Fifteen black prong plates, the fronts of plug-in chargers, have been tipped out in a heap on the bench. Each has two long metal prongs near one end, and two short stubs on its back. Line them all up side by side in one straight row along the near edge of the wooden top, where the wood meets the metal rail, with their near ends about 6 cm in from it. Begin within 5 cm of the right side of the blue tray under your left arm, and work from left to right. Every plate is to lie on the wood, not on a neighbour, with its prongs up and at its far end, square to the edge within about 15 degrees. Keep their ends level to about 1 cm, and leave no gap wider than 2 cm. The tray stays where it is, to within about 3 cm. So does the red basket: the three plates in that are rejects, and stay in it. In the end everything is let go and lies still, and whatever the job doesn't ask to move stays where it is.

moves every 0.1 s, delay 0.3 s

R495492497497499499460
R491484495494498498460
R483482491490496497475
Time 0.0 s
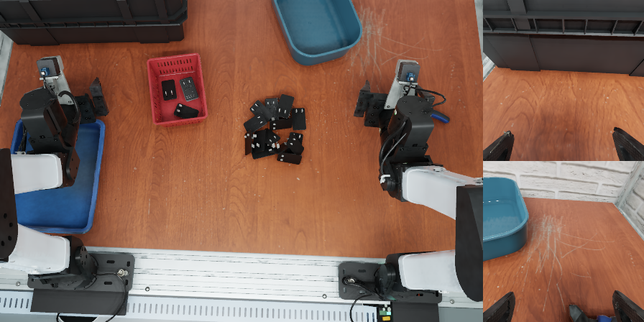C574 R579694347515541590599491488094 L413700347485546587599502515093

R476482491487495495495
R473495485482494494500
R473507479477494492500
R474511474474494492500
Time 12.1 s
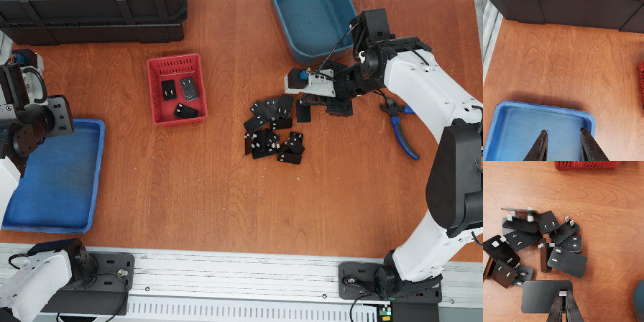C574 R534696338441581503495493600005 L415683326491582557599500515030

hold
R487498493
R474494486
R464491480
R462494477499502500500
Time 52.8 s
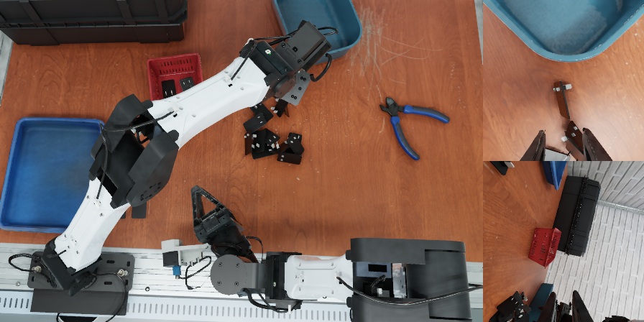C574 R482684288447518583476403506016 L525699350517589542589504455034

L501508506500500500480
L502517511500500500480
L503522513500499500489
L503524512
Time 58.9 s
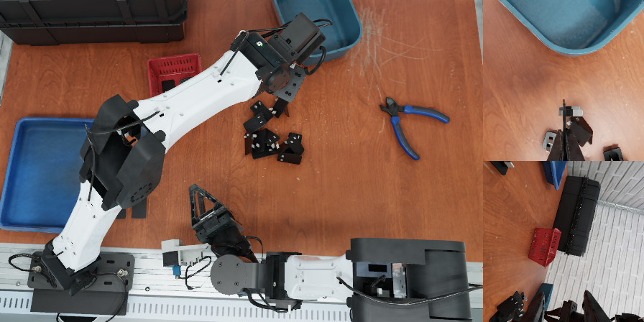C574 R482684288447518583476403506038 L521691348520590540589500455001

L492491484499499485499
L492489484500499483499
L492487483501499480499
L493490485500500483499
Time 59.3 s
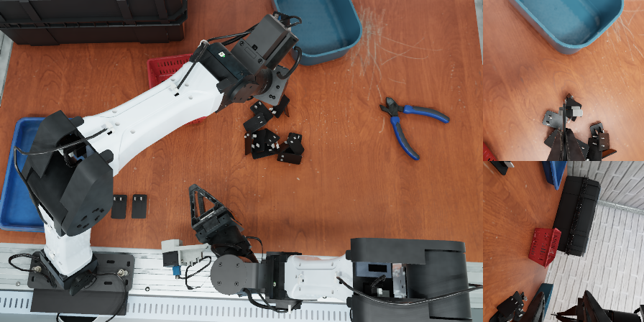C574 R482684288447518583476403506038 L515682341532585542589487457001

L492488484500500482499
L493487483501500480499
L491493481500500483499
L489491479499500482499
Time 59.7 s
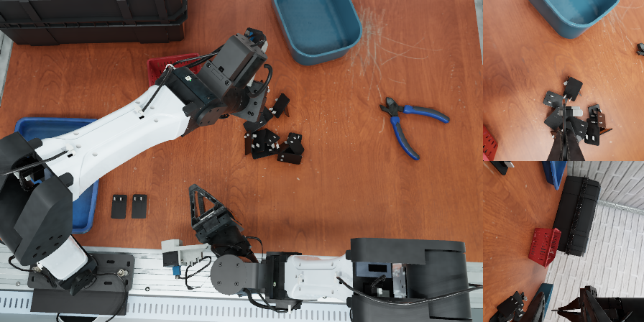C574 R482684288447518583476403506038 L509681334541581541588477459001

L490488480500500479499
L492491484500501483499
L492490482499501483499
L493489481499501481499
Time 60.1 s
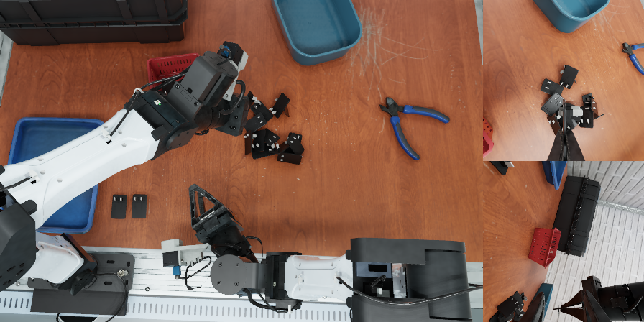C574 R482684288447518583476403506038 L503681326550576541585465460001

L487492475498502481499
L485492473498502481499
L489490476498502481499
L490492477498503482499
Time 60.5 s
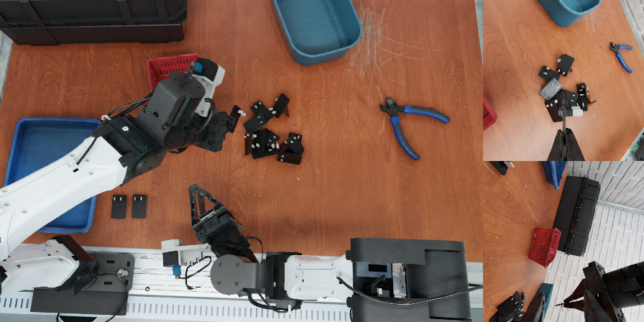C574 R482684288447518583476403506038 L496681319559570540580454462001

L491495478498503483499
L491497479498504484499
L492499480498504485499
L493500481498504486499
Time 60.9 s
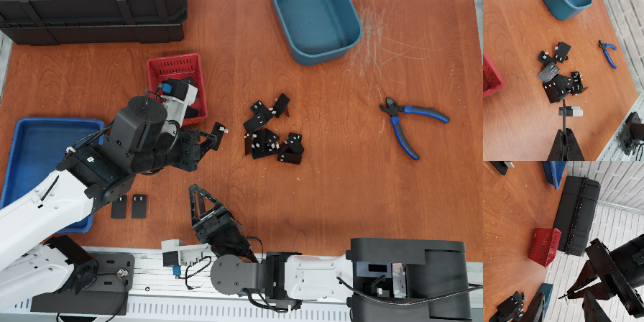C574 R482684288447518583476403506038 L488681310568562540573442465001

L495501482498504486499
L496503483498505487499
L497503485499505487499
L497503486499505488499
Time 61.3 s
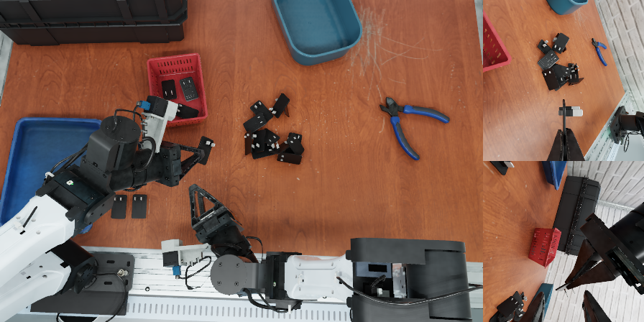C574 R482684288447518583476403506038 L483683304574555538567434467001

R502498503497497497500 L498502487499505488499
R503496506494493493500 L498500488500505488499
R505494508490490490500 L501497492500504490499
R505497507487487486500 L504494495501504493499
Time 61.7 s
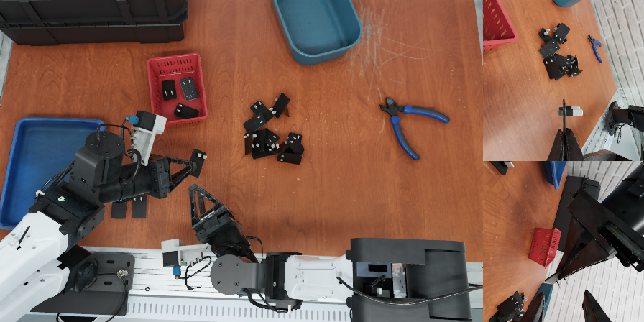C574 R482684288447518583475403506038 L479687299579550536561427469001

R504505503485483482500 L506491498502504494499
R502510501484481479500 L506492498502504495499
R504513499483479478500 L505493498501504496499
R504513497483477478500 L504494498501503496499
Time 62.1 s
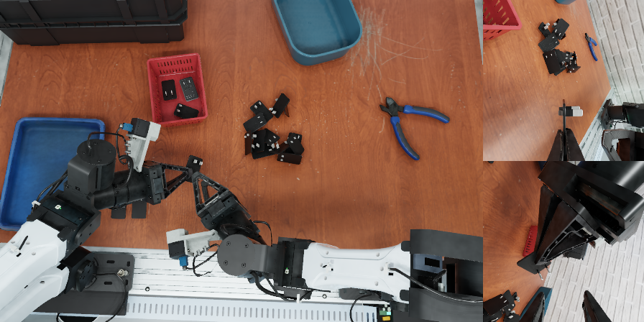C574 R484678293443526578471405511038 L478689297581547535557424470001

R506513496482476478500 L503496498501503497499
R506511494482475478500 L502498499
R507510493482474479500
R508510491482474480500
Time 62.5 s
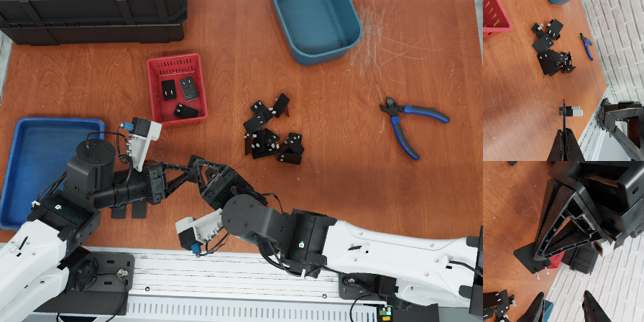C574 R485675298437545563456412519038 L479687297583544534554422467001

R509510490481473481500
R509511489481473481500
R508516489480473481500
R508520487480475482500
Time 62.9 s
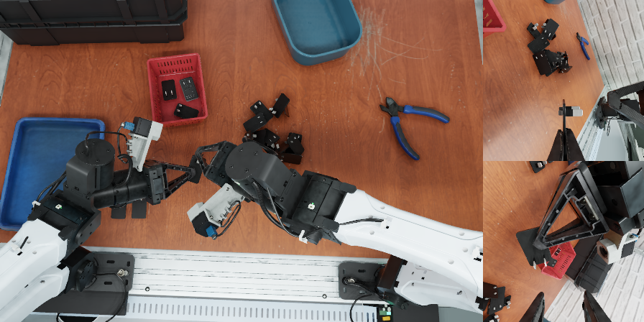C574 R487672302435562544441422521038 L479686297585542532552422466001

R508521484483479485500
R506522481487484489500
R504522480490489492500
R500521484492493494500
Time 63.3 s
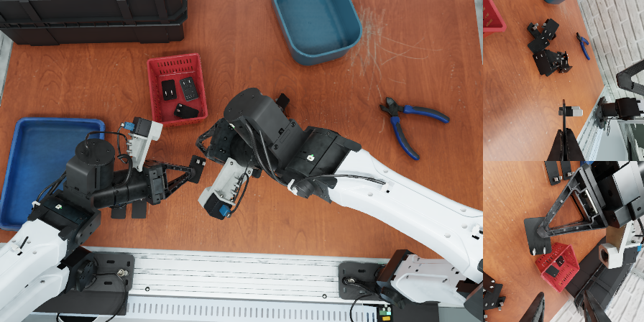C574 R487670305436574522428433517038 L479686297585542533552422466001

R497520488494495495500
R497517489494496496500
R498514489495496496500
R499511490495496497500
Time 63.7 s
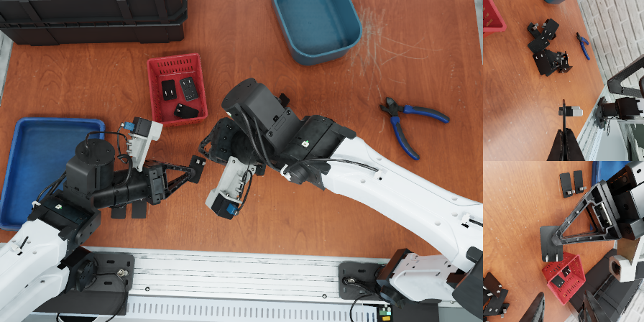C574 R488673304439578513424437515038 L479686297585542533552422466001

R499510491496497497500
R499511491496497497500
R499511491496497497500
R499509492496497497500
R501507494497498498500
R501503496
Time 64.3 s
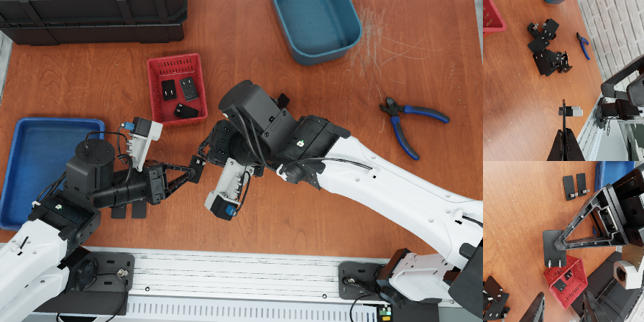C574 R487675303439579511423438515038 L479686297585542533552422466001

hold
hold
hold
hold
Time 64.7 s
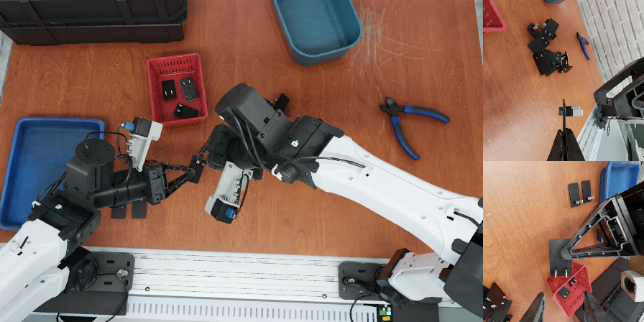C574 R487678301441580508421440516038 L479686297585542533552422466001

hold
R498504501
R496508501
R494511501
R494514502
R496513502
R499511502
R500510501
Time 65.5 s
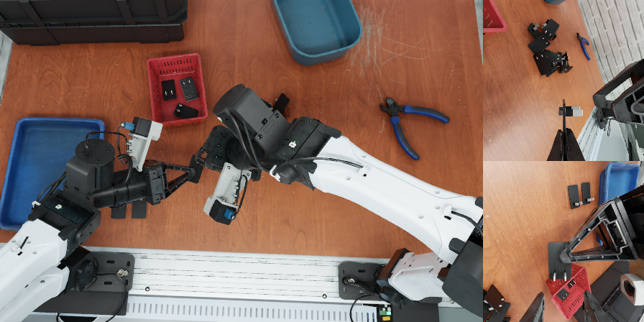C574 R486678301441580507421440515038 L479687297584542533552422466001

R501510500
R502510500
R502511500
R500511500
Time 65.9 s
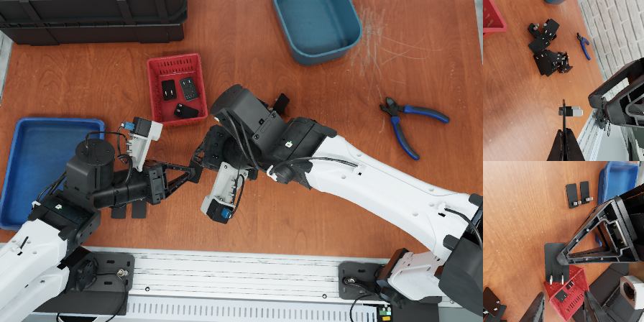C574 R485679301440580507422439514038 L479687297584542533552422466001

R497510501
R496507502
R496506502
R496506503
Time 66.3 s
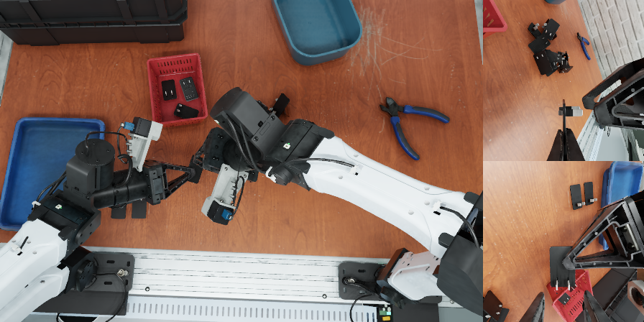C574 R485681301441580507421440515038 L479687297584542533552422466001

R496505502
R497505502
R499503502
R500502503
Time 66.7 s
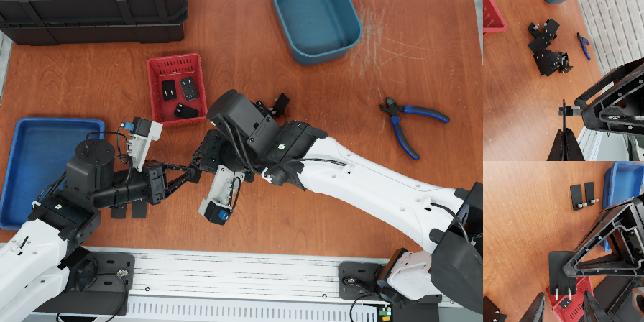C574 R484683301440580506421440515038 L479687297584542533552422466001

R501502503
R501502502
R501502502500502499494
R501502502500502499494
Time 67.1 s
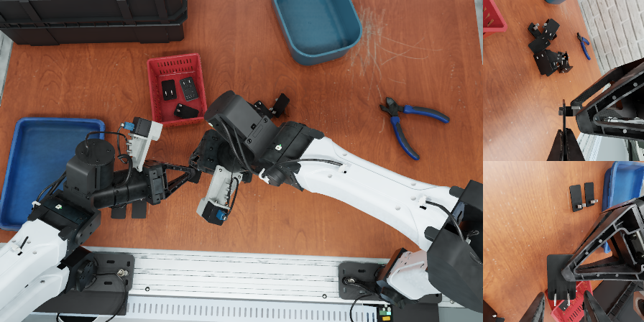C574 R483684301440580506421440515038 L479687297584542533552422466001

R501502502500501499489
R501501502500501499489
R501500501501501499489
R501500501501501500489
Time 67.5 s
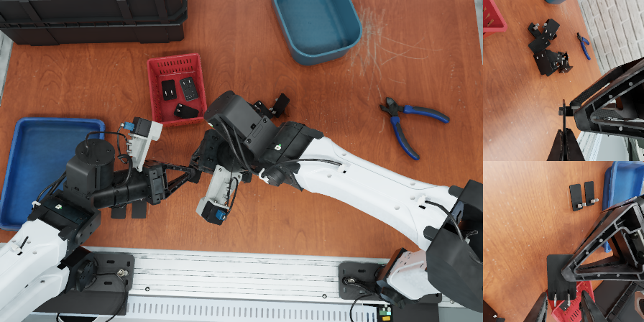C574 R483684301440580507421440515031 L479687297584542533552422466001

R501499500500500500489
R501499500500500500492
R501499500500500500493
R501500500500500500495
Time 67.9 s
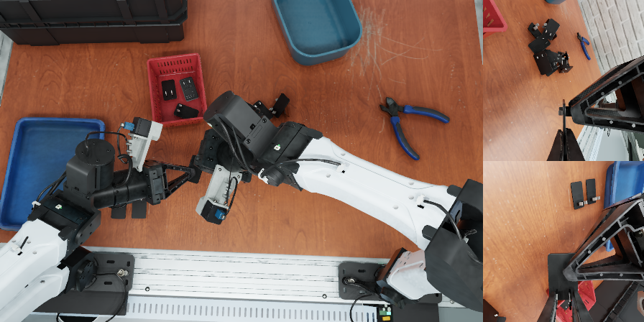C574 R483685302441580508421440516015 L479687297584543533552422466001

R501499500500500500495
R501500500500500500504
hold
hold
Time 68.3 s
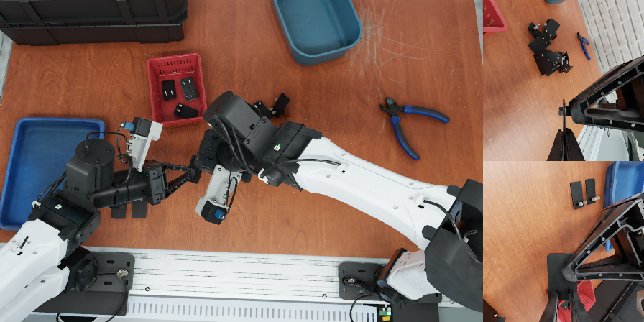C574 R483685302441580508421440516014 L479687297584543533552422466001

hold
L500500500500500500515
L500500500500500500515
L500500500500500500511
R500498500
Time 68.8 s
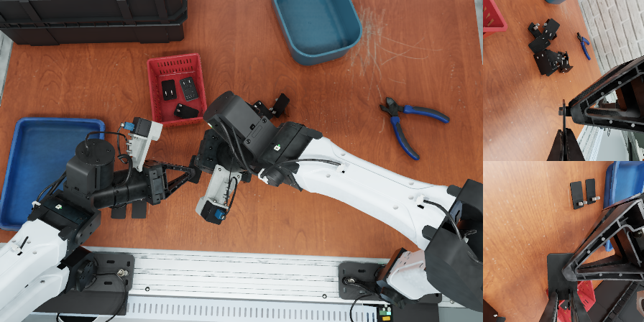C574 R483685302441580508421440516014 L479687297584543533552422466003

R500497500
R500497500
R500497500 L495497498
R499497500 L490495496
R501496501 L479489490
R502494501 L472485483
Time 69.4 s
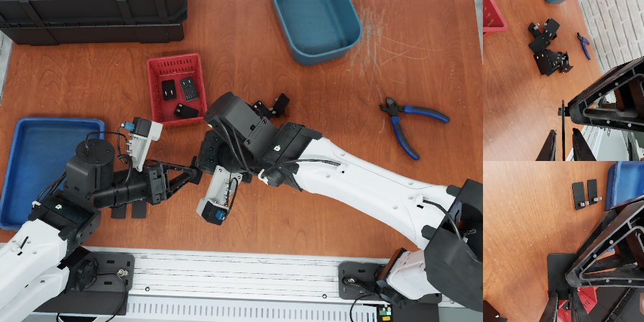C574 R483685301441581507421441516014 L479687297584543533553422466015

R502494501 L477488482497504500500
R498492494499498498500 L481487481496505502500
R495490489499496496500 L484488481495506504500
R485496486498495493500 L476484492497500509500
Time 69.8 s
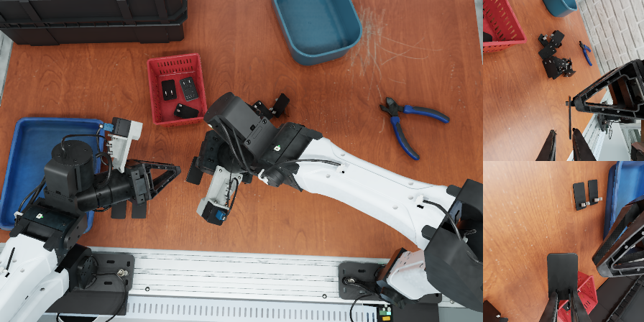C574 R483685301442581507421441516014 L471683297582541540555423467015

R475502484497493491500 L471482501498497514500
R479510487497494491500 L480487501498499511500
R484519488496495489500 L477495505497497514500
R486520488496496488500 L473501509497495516500
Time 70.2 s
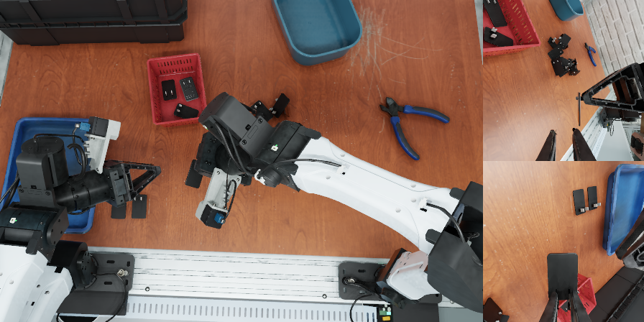C574 R482683299444583504418444514014 L462679297578547542561426470015

R485514491497496491500 L475498511498494515500
R482514489497496491500 L472496516500493517500
R484516488496496490500 L468497518500492518500
R486513491497497492500 L473497515500493515500
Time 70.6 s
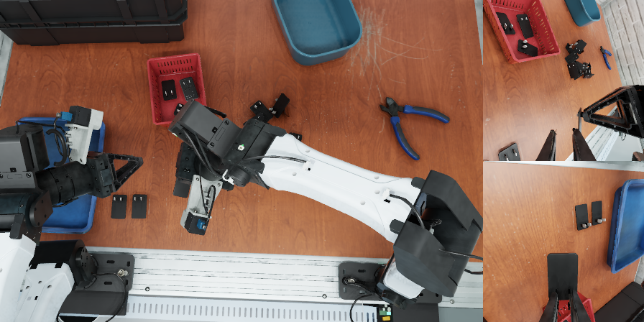C574 R475687295452588498413452511014 L454677300568558545572434476015

R486516489497496491500 L472497517500492515500
R487518488496496490500 L470497517500492517500
R483519488496495490500 L465495521500490518500
R484522487495495489500 L463494524500490519500
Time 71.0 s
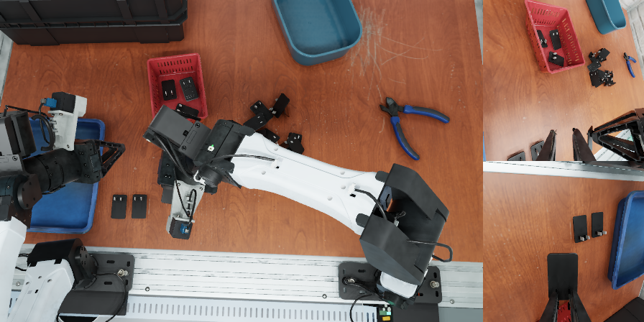C574 R470690292458591494409459509014 L446678306554567550583446483015

R489523487495495489500 L465495522500490518500
R492523488495495489500 L466495522501490518500
R496524490496495490500 L467495522502490517500
R499525491496495491500 L467492523503491517500
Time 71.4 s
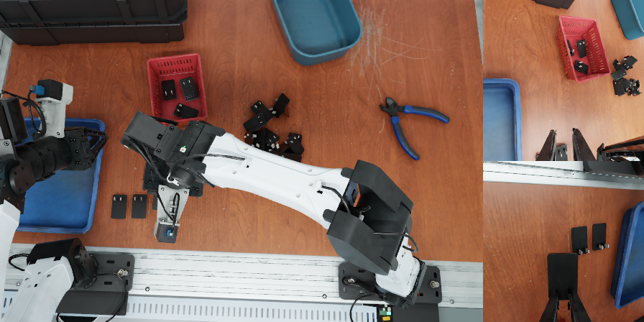C574 R464694290465593489406465506014 L437678311538576553591460492015

R501526492497496493500 L469492523503491516500
R500525494498496496500 L470493522503492515500
R495524494498497497500 L473494521503492514500
R491525494498497498500 L476495520503493513500
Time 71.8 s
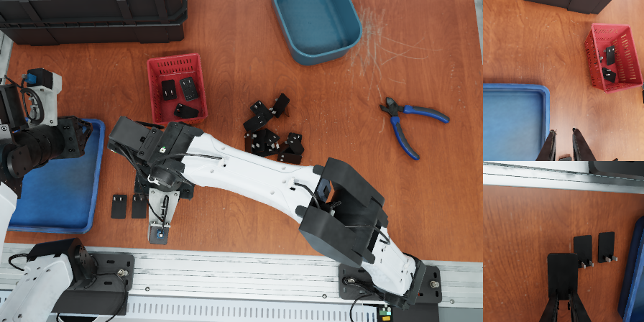C574 R462699289472595486404472505014 L429680316521582554597475501015

R492525494498498497500 L482493517504495510500
R493518495499498498500 L485492516504496509500
R493509496 L487493515504496508500
R493504497 L489495514503496507500
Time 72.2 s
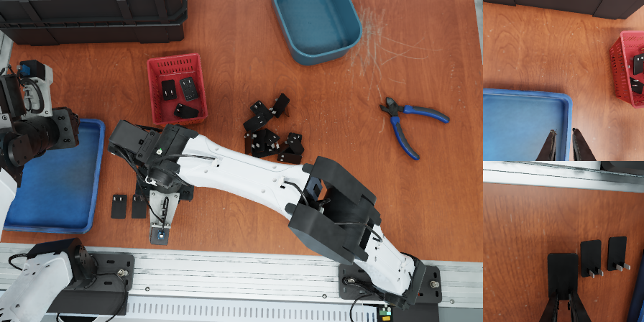C574 R462704288475595485403475504014 L422682320507584554599487508015

R493504497 L491494513503497506500
R494504497 L492494512503497505500
R496505497 L493495511503497505500
R499507498 L493496511503497505500
